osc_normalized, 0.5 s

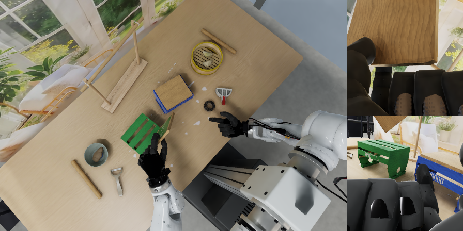R 260 -141 165, 90 5 44, -31 -64 70, 40, tips -13 -128 180, -5 -189 185, 3 -140 115, 13 -136 104, 23 -130 90. L 368 92 301, 20 -97 -14, 95 15 27, 5, tips -17 143 178, -17 170 180, -9 137 114, 2 136 103, 13 133 91. Camera 287 129 1130, 12 -16 -98, -75 -66 1

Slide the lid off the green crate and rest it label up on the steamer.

[-0.036, 0.160, -0.028, 0.426, 0.344, 0.017, 0.34, 0.023, -0.020, -0.007, 0.021, 0.032, -0.010, 0.000, 0.000, 0.000, 0.000, 0.000, 0.000, 0.000, 0.000, 0.000, -0.086, -0.139, 0.022, 0.150, -0.367, -0.217, 1.00, 0.000, 0.000, 0.000, 0.000, 0.000, 0.000, 0.000, 0.000, 0.000, 0.000, 0.000, 0.000, 0.000, 0.000, 0.000]
